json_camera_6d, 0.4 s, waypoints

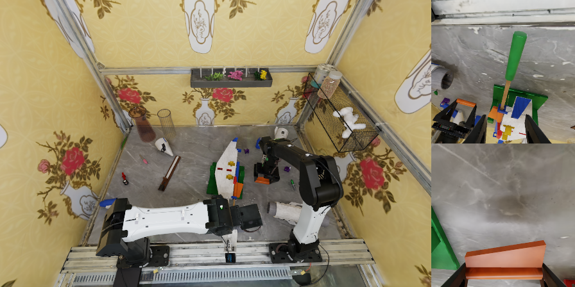R 235 183 875, -9 73 68, 98 18 -6, 72. L 58 285 647, 18 37 91, -98 8 16, 40. Camera 849, 0 -64 -77
{"right": {"position": [0.235, 0.183, 0.875], "rotation": [0.168, -0.660, 0.732, 0.981, 0.181, -0.062], "gripper": 0.072}, "left": {"position": [0.058, 0.285, 0.647], "rotation": [0.016, 0.924, -0.382, -0.983, 0.085, 0.164], "gripper": 0.040}}

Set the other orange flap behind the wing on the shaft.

{"right": {"position": [0.208, 0.188, 0.804], "rotation": [0.300, -0.620, 0.725, 0.919, 0.391, -0.046], "gripper": 0.059}, "left": {"position": [0.066, 0.262, 0.640], "rotation": [0.177, 0.940, -0.291, -0.940, 0.249, 0.232], "gripper": 0.041}}
